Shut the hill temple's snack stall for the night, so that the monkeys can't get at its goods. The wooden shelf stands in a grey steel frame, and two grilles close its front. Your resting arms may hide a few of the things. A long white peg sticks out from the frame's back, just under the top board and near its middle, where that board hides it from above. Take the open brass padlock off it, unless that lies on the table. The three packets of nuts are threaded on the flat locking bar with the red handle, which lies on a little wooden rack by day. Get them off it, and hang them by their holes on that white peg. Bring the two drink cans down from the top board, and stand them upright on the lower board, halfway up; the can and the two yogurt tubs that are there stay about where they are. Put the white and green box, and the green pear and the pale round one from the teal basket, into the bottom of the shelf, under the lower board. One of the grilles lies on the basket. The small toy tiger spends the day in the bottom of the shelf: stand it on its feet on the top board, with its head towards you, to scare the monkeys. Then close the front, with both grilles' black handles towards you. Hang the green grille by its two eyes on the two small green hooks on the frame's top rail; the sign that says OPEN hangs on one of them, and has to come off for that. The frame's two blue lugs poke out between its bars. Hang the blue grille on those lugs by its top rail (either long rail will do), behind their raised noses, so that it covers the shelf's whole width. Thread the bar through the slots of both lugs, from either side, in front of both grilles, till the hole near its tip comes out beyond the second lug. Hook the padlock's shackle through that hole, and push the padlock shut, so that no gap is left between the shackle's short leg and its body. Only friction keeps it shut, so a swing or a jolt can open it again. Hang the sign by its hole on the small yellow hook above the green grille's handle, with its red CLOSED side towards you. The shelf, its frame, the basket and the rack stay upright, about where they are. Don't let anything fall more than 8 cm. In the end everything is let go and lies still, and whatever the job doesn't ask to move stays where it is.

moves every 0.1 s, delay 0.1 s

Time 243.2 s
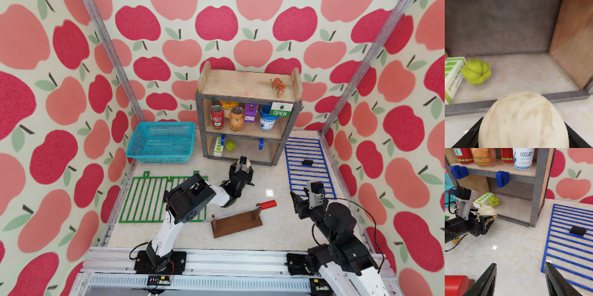C551 R575667329474532591596499528054 L530702380527526593596501471070

L500506512500501501490
L501512524499502502490
L505513532499502502490
L504511536499502503490
L505505535499502503490
L508502534500503502490
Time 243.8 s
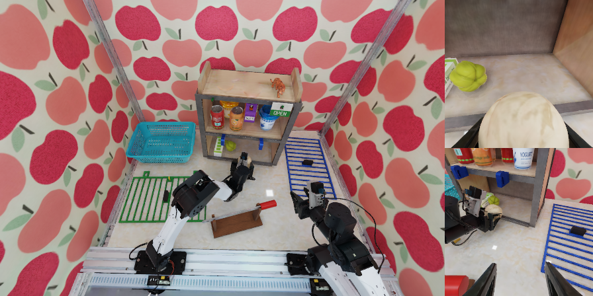C551 R575667329474532591596499528054 L533705390527526593596501472070

L508502533499503502490
L507504533499502502490
L506508533499502503490
L506511532499502503490
L503511521498502503490
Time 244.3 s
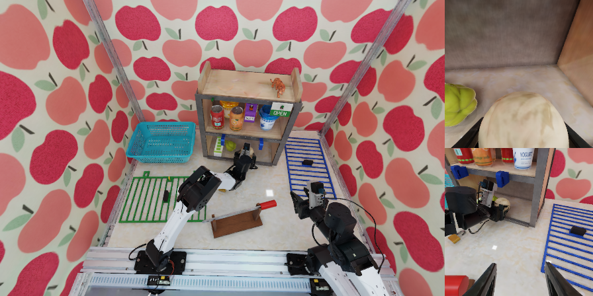C551 R575667329474532591596499528054 L537705406527524593596500472070

L502512518498502503490
L502511517498502503490
L502508517
L500508516
L499507514499500502490
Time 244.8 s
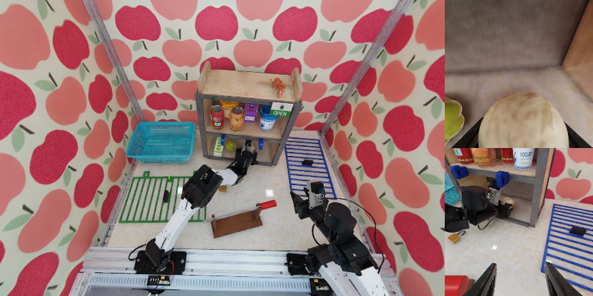C551 R575667329474532591596499528054 L539708412527526593596501471070

L500505514
L499504511
L499503509
L500502509500501501490
L501501510501501500490
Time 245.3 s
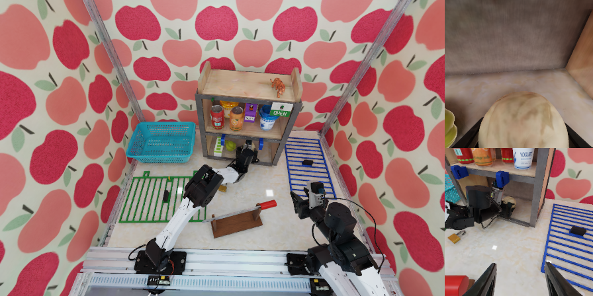C551 R575667329474532591596499528054 L541709415527526593596501472070

L502500510
L500501508
L498501506
L497502504
L496502504
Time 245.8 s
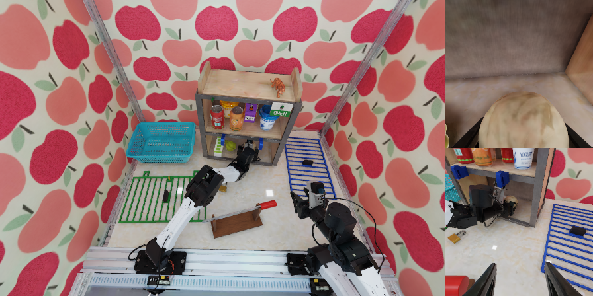C551 R575667329474532591596499528054 L542708417527525593596500472070

L497502504
L497502504
L497502504
L496501504
L497501504
L497501503
L498501503
L499501502
L498501502
L498501502
L498501502
L498501502
L498501502
L498500502
L498500502
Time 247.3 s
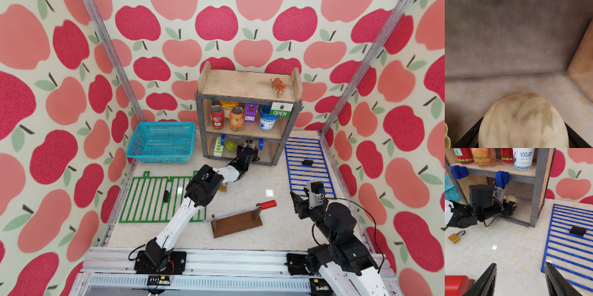C551 R575667329474532591596499528054 L541709418527526593596500472070

hold
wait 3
L500501501501500499490
L501501501502500499490
hold
L501499501
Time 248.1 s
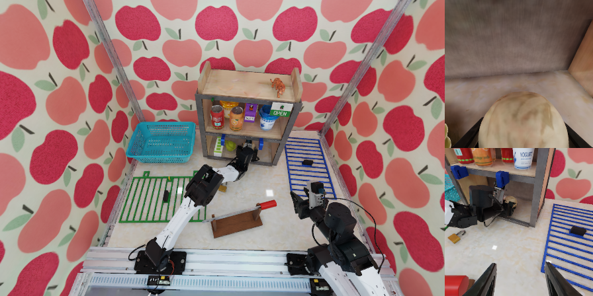C551 R575667329474532591596499528054 L541711418527526593596501471070

L501495501502500498516
L501494501502500498516
L501495501502500498512
L501495501
L501495501
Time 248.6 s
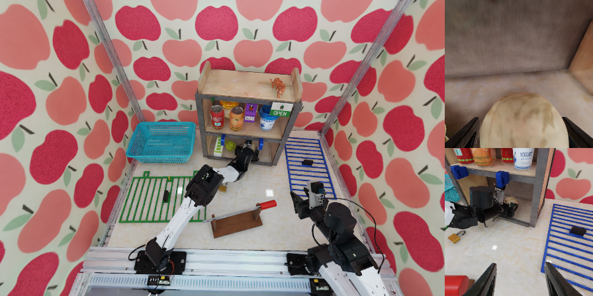C551 R575667329474532591596499528054 L541710418527525593596501471085

L501496501
L500492496
L500487492501499499500
L499485485502499498500
L500481478503499497500
L496473474504498495500
L496473470503498496500
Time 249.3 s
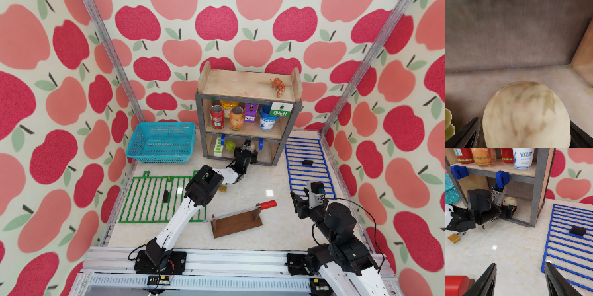C551 R575667329474532591596499528054 L539712414527526593596501472085

R496496503506496496539 L495473466504498496500
R493492505511492491539 L496473462504498495500
R491490507517489487520 L493473459504499495500
R489490508519487485500 L490473459504498494500
R487489507521486484500 L490471461504499494500
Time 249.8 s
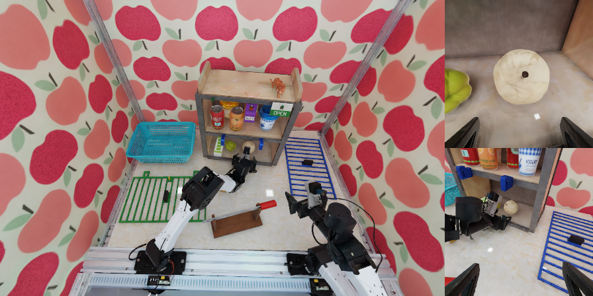C551 R574667330471525592593487533093 L535713399527528592596503471085

R485487506522485483500 L493469465504499494500
R484486505524485482500 L498458473507500494508
R484486504524485482500 L502448479509500494508
R484487503523485483500 L506438483510500494500
R485487502522486484500 L508432484511500494500
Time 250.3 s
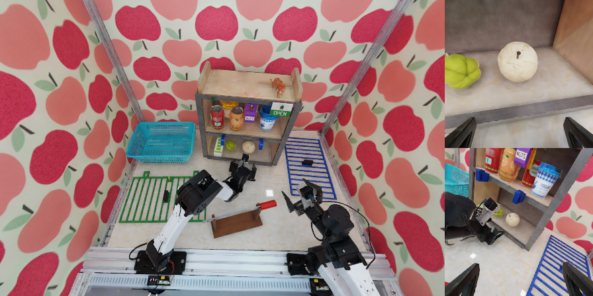C551 R570665333461513591583463541093 L534709389529526592595503470093

R487490501518488486500 L507438486510500495500
R487493500515489487500 L509442488509500496500
R488495499514489488500 L510446489508500497500
R489497499513490488500 L513443490508500498500
R492499499510492490500 L512445492507499497500
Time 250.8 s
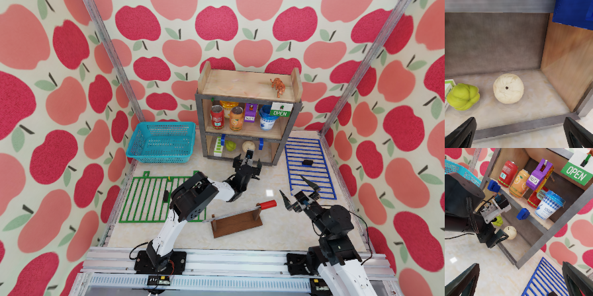C551 R566662334450502587569441541093 L539692386531516594595503468093

R491499498510491490500 L512439492508499496500
R491499498511491489500 L510437491509498496500
R490501499511491488500 L511435490509499497500
R491502498509492490500 L508442490508499497500
R491501498510492490500 L506440489508498497500
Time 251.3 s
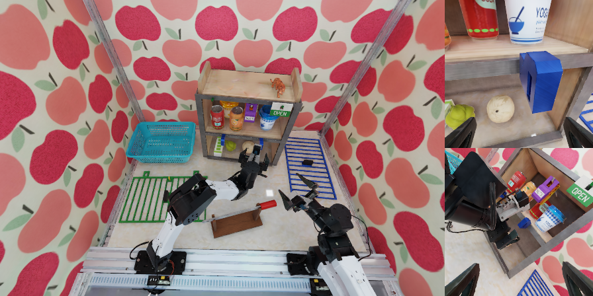C551 R564660334444499583559429539093 L545678385532509594595504468093

R492500498510492489500 L503438488508498497500
R491500499511491488500 L504434487509497496500
R492501499509492490500 L502440487508498496500
R492498499510492490500 L500438487509497495500
R492495498511492490500 L498438486509497496500
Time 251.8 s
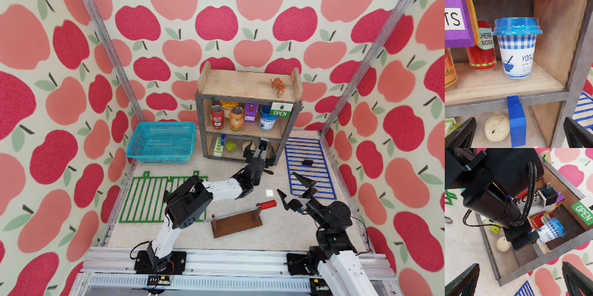C551 R562660334437498577546419536093 L548663383531500595595505469093

R491494499512491489500 L498433485510496495500
R493493498511493491500 L498439486509497495500
R492490499513492489500 L500437485510497494500
R491485500516491488500 L502437484511496494500
R492485501515491488500 L502440484510496493500
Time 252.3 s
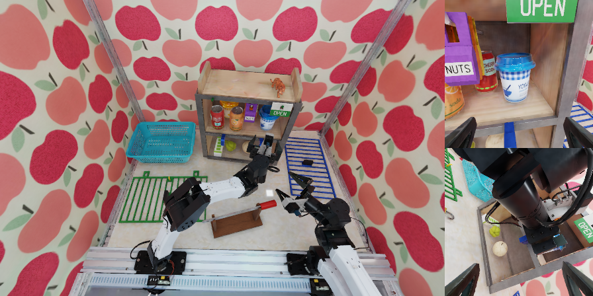C551 R559660335429498571532410529093 L551647380528490596596506473093

R491487502517490487500 L506441483510496493500
R490488501518489487500 L507450484509496494500
R491489501516490489500 L506461487507496496500
R490490501517490489500 L508473491505497498500
R490489501517490489500 L510485495503498500500
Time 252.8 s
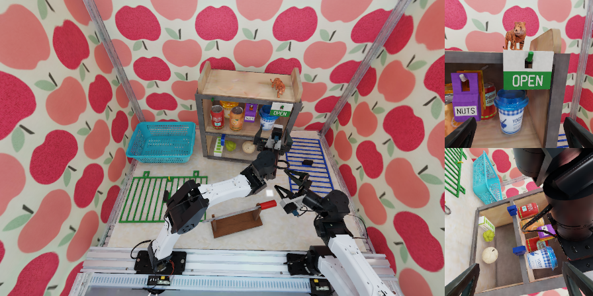C551 R556658337422499563517403519093 L554629376523477594597500477093

R491490502516490490500 L510489497503499500500
R490494501515490491500 L507493496
R490496500513491492500 L504495495
R490498499512491493500 L503496494
R491497499510492494500 L503496494
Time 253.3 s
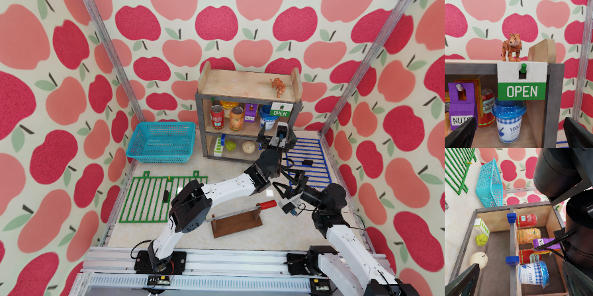C551 R553659339416500554504400506093 L556626377521474594598502478093

R493498499508494496500 L503497494
R493499500506495497500 L503497494
R494502501504496497500 L502497495
R495501500503497498500 L502497495
R496498499503497498500 L502497495
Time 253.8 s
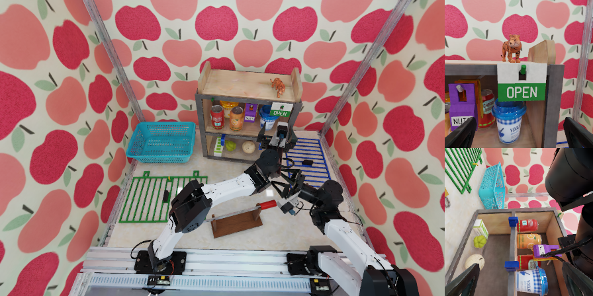C551 R552660340414501551500400502093 L556625377521474594598502478093

R497497499503498499500 L502497495
R497497499 L503497495
R497498499 L502497495
R497499499 L501497496
R498499499 L500498498
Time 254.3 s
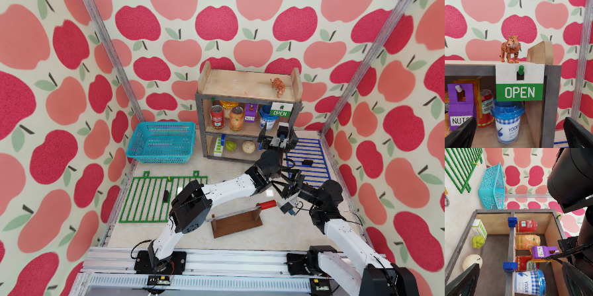C551 R552660340413500550499400499093 L557625376522473594597501478093

R498499499 L500499498
R498499499 L500498498
R498499499 L500499498
R498499499 L500498498
R498499499 L500498498
R498499499 L500499498
L500499498
L500498498
L500498498
L500498498
L500499498
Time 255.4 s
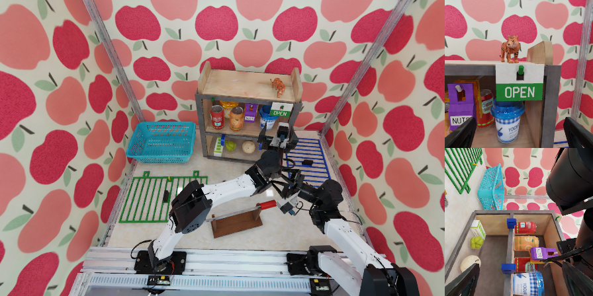C551 R551659340413500549499400498093 L557625376522474594598501478093

L500499498
L500498498
L500499499
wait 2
L500498499
L500498499
L502500512499501501500
L505502524497502503500
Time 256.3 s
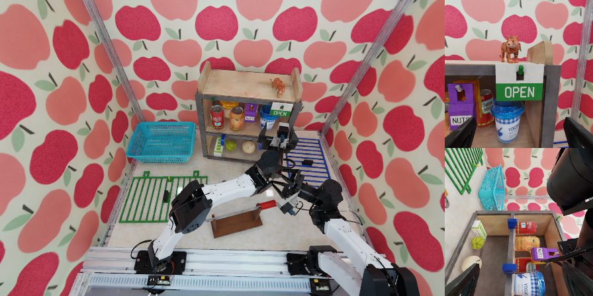C551 R551659340413500549499400499093 L557625376522473594598501478093

L506503523497503504500
L506506526497502504500
L506507526497502504500
L508505523498502503500
L507505520498502503500
